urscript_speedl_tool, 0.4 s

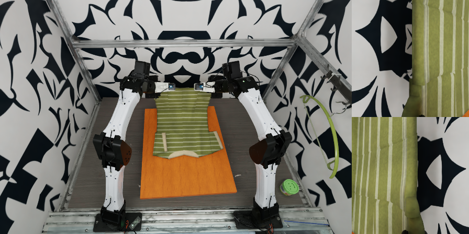R 149 594 657, -52 62 59, -3 -70 71, 11. L -71 600 660, 39 65 65, 2 70 -71, 11. Camera 897, 1 78 62, 100 -1 0

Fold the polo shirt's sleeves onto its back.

speedl(in_tool([0.008, -0.089, -0.018, 0.18, -0.01, 0.11]), a=5) # right
rq_move(255) # right
speedl(in_tool([0.010, 0.089, -0.018, -0.20, 0.00, -0.08]), a=5) # left
rq_move(255) # left
